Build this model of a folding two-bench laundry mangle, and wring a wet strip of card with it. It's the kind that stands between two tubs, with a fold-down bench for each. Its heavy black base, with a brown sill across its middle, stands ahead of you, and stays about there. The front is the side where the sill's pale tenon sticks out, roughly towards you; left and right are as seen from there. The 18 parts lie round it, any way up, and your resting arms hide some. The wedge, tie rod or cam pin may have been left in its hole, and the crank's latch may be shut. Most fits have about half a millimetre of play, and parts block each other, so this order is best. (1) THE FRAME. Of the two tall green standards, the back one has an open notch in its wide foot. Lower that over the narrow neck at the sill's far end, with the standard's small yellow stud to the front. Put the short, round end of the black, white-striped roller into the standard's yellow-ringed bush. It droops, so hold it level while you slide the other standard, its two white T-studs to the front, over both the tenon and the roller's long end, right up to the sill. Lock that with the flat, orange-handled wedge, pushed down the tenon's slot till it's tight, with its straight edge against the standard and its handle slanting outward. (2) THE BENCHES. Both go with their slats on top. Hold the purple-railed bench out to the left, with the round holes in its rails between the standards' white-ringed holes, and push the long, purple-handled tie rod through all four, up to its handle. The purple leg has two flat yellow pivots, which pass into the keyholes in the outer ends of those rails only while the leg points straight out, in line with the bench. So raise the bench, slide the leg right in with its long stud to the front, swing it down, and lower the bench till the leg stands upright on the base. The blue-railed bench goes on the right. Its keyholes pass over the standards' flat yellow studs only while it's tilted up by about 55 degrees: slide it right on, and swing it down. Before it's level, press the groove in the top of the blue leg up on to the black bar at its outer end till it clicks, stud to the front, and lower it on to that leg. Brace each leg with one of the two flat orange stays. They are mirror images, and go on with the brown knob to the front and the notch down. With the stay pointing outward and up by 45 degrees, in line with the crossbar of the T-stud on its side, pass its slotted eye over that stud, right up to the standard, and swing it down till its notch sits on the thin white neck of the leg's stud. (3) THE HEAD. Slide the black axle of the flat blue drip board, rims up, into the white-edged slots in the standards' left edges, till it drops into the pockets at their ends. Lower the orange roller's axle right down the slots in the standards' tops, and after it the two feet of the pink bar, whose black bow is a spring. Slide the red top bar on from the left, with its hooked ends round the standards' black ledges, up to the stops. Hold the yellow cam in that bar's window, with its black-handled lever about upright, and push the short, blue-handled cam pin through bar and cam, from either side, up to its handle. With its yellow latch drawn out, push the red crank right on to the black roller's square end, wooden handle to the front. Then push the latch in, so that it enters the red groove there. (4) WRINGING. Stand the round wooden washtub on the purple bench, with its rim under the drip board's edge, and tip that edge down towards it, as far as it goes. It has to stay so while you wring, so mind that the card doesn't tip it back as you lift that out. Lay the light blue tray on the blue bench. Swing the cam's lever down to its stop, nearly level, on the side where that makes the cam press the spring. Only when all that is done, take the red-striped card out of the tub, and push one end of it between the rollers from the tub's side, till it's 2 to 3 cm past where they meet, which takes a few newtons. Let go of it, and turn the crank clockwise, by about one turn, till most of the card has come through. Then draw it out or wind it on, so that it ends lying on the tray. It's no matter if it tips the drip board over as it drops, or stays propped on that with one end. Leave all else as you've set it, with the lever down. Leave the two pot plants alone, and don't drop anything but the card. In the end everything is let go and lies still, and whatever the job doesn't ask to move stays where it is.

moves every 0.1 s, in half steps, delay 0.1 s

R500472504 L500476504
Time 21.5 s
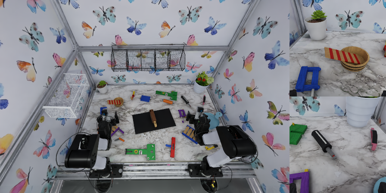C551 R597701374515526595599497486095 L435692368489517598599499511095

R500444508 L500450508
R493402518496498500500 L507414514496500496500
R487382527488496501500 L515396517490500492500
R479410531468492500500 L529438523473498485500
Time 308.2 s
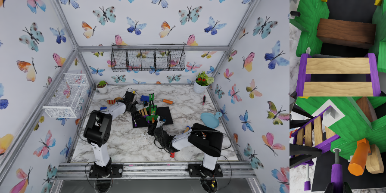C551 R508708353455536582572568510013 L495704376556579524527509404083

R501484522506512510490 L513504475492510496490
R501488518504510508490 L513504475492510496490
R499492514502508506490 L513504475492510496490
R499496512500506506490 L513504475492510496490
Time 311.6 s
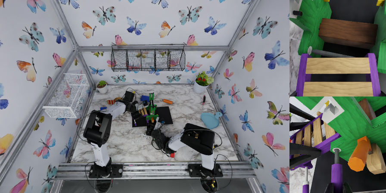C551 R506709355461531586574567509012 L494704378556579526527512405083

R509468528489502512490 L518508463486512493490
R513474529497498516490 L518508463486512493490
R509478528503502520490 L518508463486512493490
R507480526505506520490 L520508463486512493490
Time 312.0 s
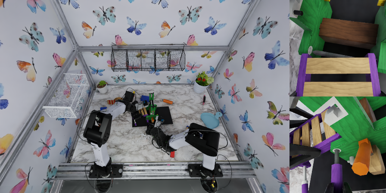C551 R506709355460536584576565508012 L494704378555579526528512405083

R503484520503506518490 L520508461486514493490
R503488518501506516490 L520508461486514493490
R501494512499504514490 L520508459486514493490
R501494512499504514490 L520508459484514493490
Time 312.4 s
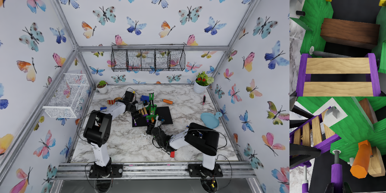C551 R506709355459535584575565509012 L494704378555579527528513405083

R501494512499504514490 L520508459484514493490
R501492512499504512490 L520508459484512493490
R501492512499504512490 L520508459484514493490
R501492512499504512490 L520508459484514493490
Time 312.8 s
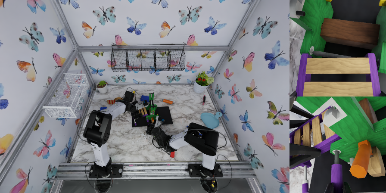C551 R506709355459535584575566509012 L494704378555579527528513405083

R501492512499504512490 L520508459486514493490
R501492512499504512490 L520508459484514493490
R501492512499504512490 L520508459484512493490
R501492512499504512490 L520508459484512493490
R500494504498504510490 L513506473490510496490
R500496498498502506490 L509504482494506498490
R498496494 L504502490496504498490
R498496490498502502490 L500500498498502500490
R499498488 L498500502500502500490
R499498486498500500490 L498498506502500500490
R499498482 L498498506
R499498478496502500490 L498498506500502500490
R499496474494504502490 L498498506
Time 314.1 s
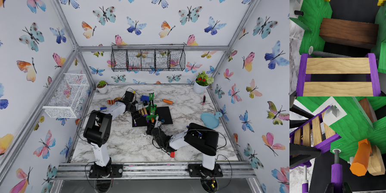C551 R506709355459535584575566509012 L494704378555579526527512405083

R499496472494504500490 L498498508
R501496476494504500490 L498498510
R503498478494504502490 L498498510
R503498480496502502490 L498498510
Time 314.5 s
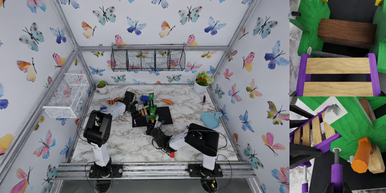C551 R506709354460536585575565508012 L494704377556579525526512404083

R503498482 L497498512
R503498480 L495498512
R503498480 L495498512
R503498482 L495498512
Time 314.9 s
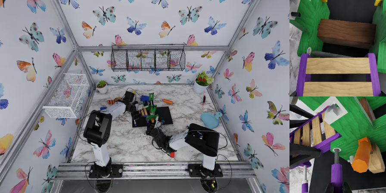C551 R506709354461536585576565507012 L494704377556579524526511404083

R503498486 L495498516
R500500490 L493498518
R500500492 L493496520506498502490
R500500494 L493496522506498502490
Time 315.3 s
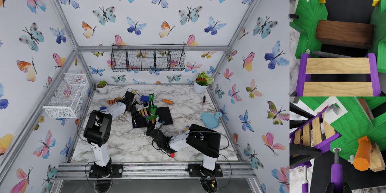C551 R506708352461537585575565506012 L495704376557579522525509404083

L493496524506496502490
L491498522506496502490
L491498522506496502490
L491498520508496502490
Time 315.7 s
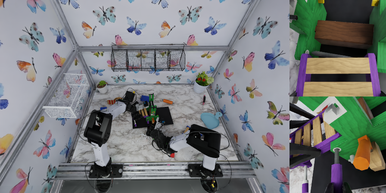C551 R506708352461537585575566505012 L495704375557580521524508403083

L491498520508496502490
L493498520508496502490
L495498518508496502490
L495498518508496502490
L495498518508496502490
L495498516508496502490
L495498516506496502490
L495498516506496500490
L495498516506498500490
R500500500 L500498510504500500490
R500500502 L504498502500504498490
R502500502 L504498500
L504500502498506498490
R502500500 L504500502498506500490
L502500502498506500490
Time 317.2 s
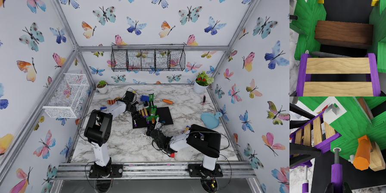C551 R506708352461537585575566505012 L495704375557580520524507403083

L502498502
R502500498 L502498502498506500490
L502500502498506500490
R502500498 L502500502498506500490
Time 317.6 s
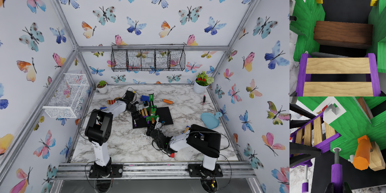C551 R506708352461537585574567505012 L495705376557580518522506403083

R502500496 L502500502498506498490
R502500496 L504498502498506500490
R502500494 L502498502500506500490
R504500494 L502498502500508500490
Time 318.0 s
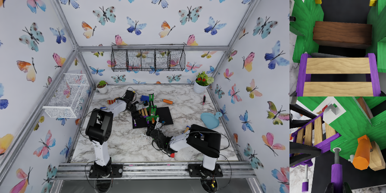C551 R506708352461537585574567505012 L495705376558580516521505402083

R504500494500496496490 L502498502500508498490
R502500494500496496490 L504500504498508498490
R504500492502494496490 L502498504500508500490
R504500492502494494490 L502498504500508500490
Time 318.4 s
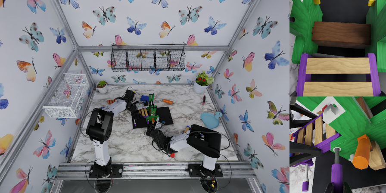C551 R506708352461537584573568504013 L496705376558580514520503402083

R504500492502494492490 L502498504500508500490
R502500492502494492490 L502498504502508500490
R502502492502492490490 L502498506502510498490
R502502490504492490490 L502498506502510498490
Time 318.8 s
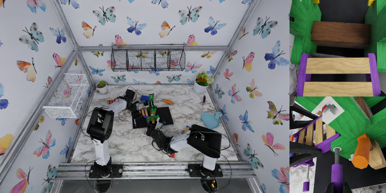C551 R506708352461537584572569503013 L496705376558580513519501402083

R502502490504492490490 L502498506502510498490
R502502490505492488490 L502498506502512498490
R505502488505490488490 L502498506504512498490
R504504490505490486490 L502498506504512498490
